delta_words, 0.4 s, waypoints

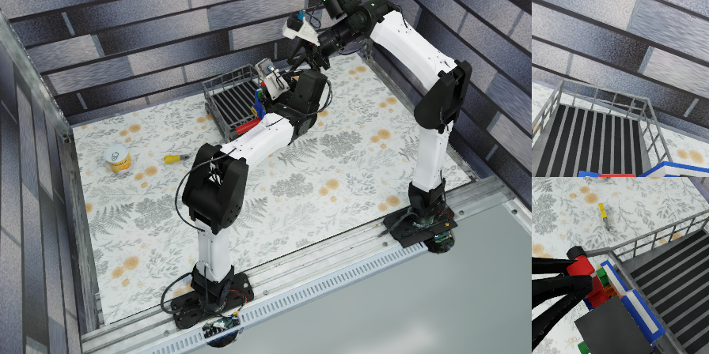R 68 632 815, -78 62 -3, 0 5 100, 47. L 1 667 778, -47 23 85, 80 -28 52, 16. Camera 955, 0 81 59, 100 0 0

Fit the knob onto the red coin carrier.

R right 1 tipaway 0 open 1 L down 1 away 1 tipaway 0 open 15
